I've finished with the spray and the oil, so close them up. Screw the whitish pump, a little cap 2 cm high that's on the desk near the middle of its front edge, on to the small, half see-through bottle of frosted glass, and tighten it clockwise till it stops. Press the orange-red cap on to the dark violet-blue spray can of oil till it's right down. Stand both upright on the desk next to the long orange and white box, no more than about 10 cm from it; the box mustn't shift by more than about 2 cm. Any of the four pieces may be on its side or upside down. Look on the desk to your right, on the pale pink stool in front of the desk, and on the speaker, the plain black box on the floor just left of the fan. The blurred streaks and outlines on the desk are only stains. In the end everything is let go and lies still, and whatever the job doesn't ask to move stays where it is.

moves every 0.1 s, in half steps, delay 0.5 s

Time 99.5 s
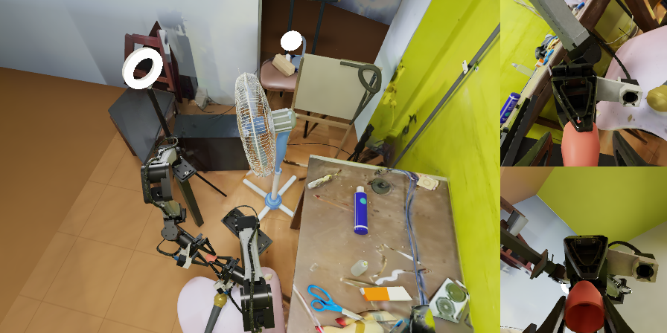C558 R464784324412490546471433431034 L465784322581523445449573455059

L504500501498500499494
hold
L498496499
L498492496
L498490496
L498490496496500499460
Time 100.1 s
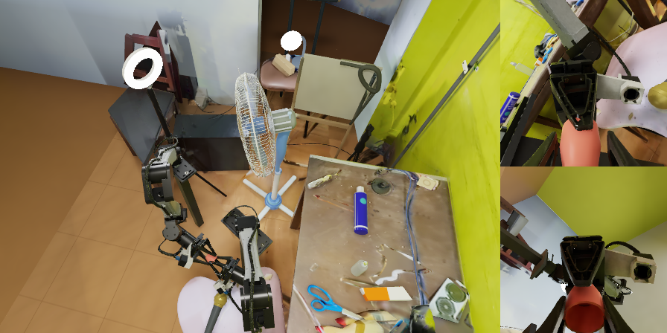C558 R464784324412490546471433431034 L467785323581524446449574456046

L500492497497500500460
L498494499497500500466
L497494498497500500466
L498494499497500500466
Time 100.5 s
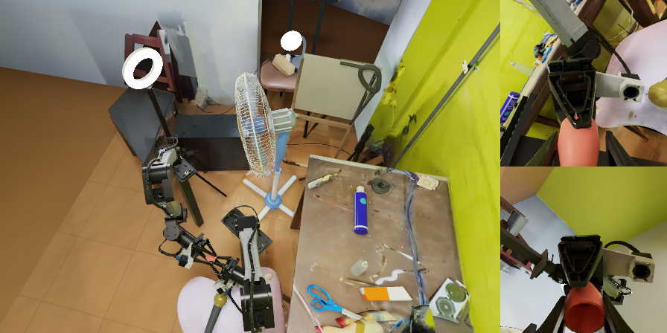C558 R464784324412490546471433431034 L467786323581524446449574457046

L498496499
L498496499
L498496499
L500496497
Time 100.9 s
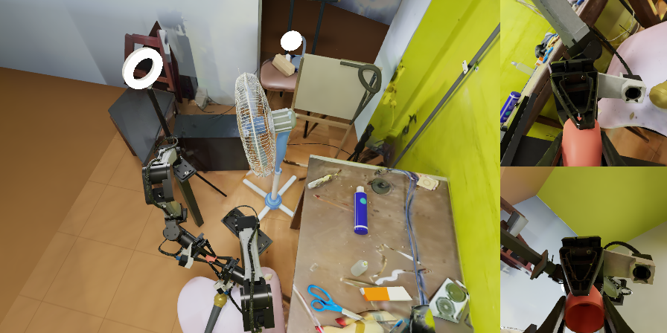C558 R464784324412490546471433431034 L467785323581523446449574456034

L501496498
L501496498
L500496500
L498496499
L498496499
L500496500
L501496498
L501496498
L500496500
R500500500500500500536 L498496499
R500500500500500500536 L500496500
R500500500500500500531
hold
L499504502
L499504502
L500506503
R505500494 L484500513
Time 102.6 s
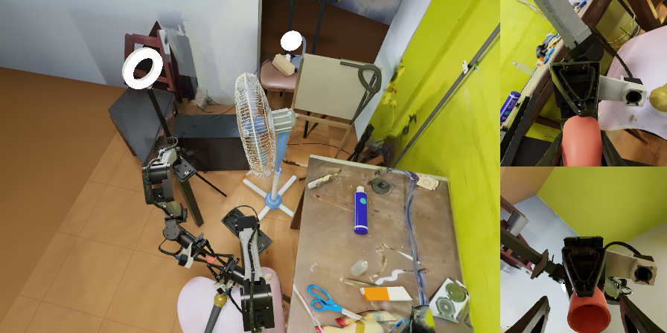C558 R464784324412490547471433431069 L467784322581522446449572453034

R513502490 L469496524
R517502488 L456492534
R522502485 L452484536
R532488469500508487500 L457464542491490508490
R541474451500514474500 L463446547482484516490
R534454438495518461500 L488434544472478526490
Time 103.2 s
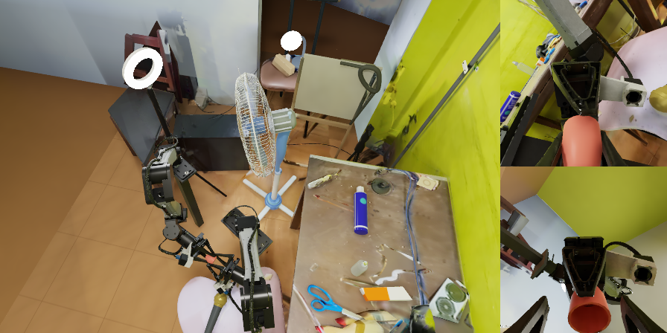C558 R464784324412490547471433432069 L465785324580523445449573455034

R525438433493516451500 L510436539467474532490
R519428441495506448500 L529454541472472536490
R518426451499496446500 L541470545475472539490
R527430455500482449500 L544478547476472540490
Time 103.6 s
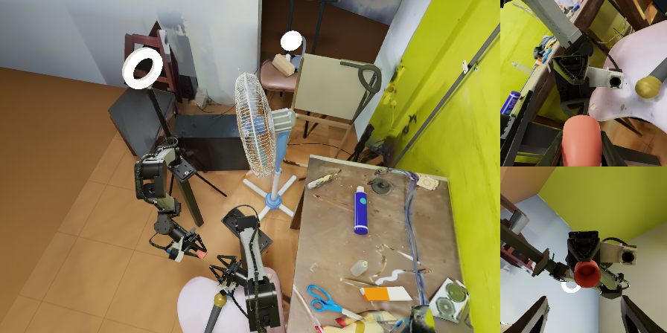C558 R468784321413493549467435432069 L456780329579525444446571455034

R539434454499472453500 L542482546478474541490
R556444455498464458500 L537482547478476541490
R569454458497458462500 L537484547478478541490
R577462464499458466500 L534484547478478541490
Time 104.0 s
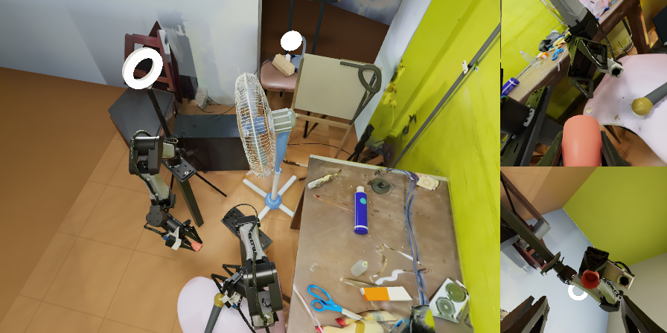C558 R472774311417519553448440440069 L457765331580526446441549436034

R580466469496458469500 L533486549477478543490
R585468473495458471500 L530484549477478543490
R589470474494458469500 L530480546477476543490
R593472479492460471500 L527476544477476543490
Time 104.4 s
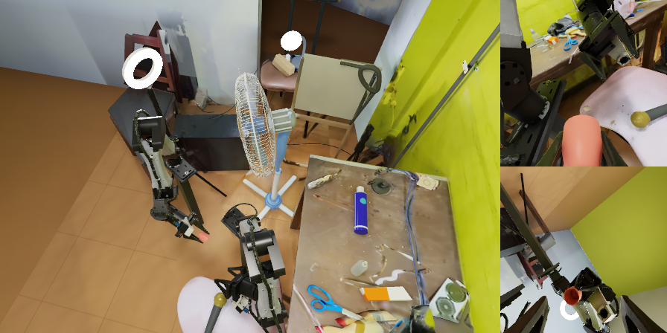C558 R479765304417539539445450433069 L464756337581531451443525422034

R594474485494460472500 L525472543474476543490
R593476492495460471500 L523472546474476543490
R595476496497460472500 L523472549475476544490
R596476502497460472500 L518470548475478544490
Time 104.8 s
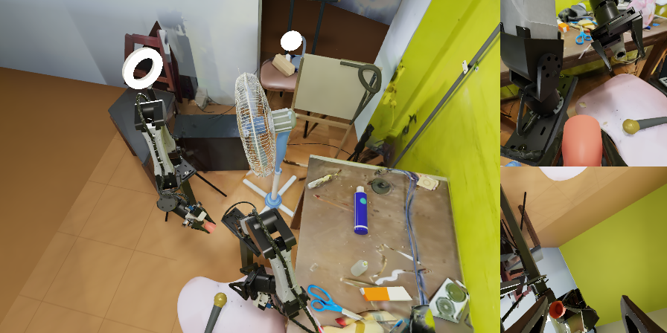C558 R492761301416551520455457421069 L470750344580539455450501413034

R599476507497460472500 L516466551475478544490
R596478514499460472500 L509466553475478544490
R596478520499460472500 L507466556475478544490
R595478524502458471500 L503468558474480546490
